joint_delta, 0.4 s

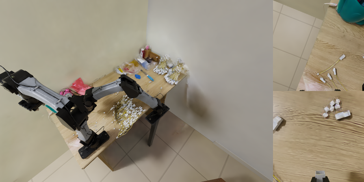R joints 55 132 112 -49 17 37, 231 228 80, 39 22 -89, 49 -87 0, 8. L joints 24 80 99 -88 0 0, 214 424 296, 27 22 -94, 63 -78 0, 33. Camera -354 126 829, 59 -31 -75, -47 -88 0

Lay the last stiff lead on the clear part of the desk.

R530681740467466394493 L500500500500500500499
